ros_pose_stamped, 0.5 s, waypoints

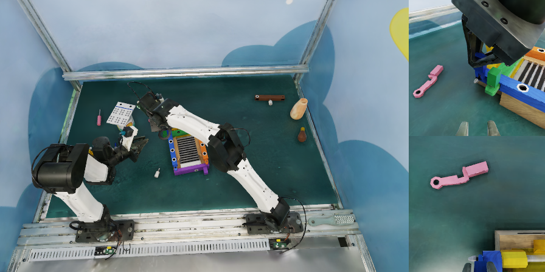R 413 101 92, 49 8 -87, 18 -98 0, 11. L 338 181 94, 68 -69 -24, -71 -71 0, 16. Camera -196 -40 946, 54 -3 -84, -5 -100 0
right_pose: {position: {x: 0.4131, y: 0.1015, z: 0.0917}, orientation: {x: -0.963, y: -0.086, z: -0.254, w: 0.021}}
right_gripper: {position: 0.0115}
left_pose: {position: {x: 0.3375, y: 0.1809, z: 0.0935}, orientation: {x: 0.727, y: -0.301, z: 0.569, w: 0.238}}
left_gripper: {position: 0.0155}

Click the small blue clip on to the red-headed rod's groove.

right_pose: {position: {x: 0.4140, y: 0.0993, z: 0.0756}, orientation: {x: -0.965, y: -0.080, z: -0.247, w: 0.026}}
right_gripper: {position: 0.0000}
left_pose: {position: {x: 0.3375, y: 0.1809, z: 0.0935}, orientation: {x: 0.727, y: -0.302, z: 0.569, w: 0.238}}
left_gripper: {position: 0.0146}
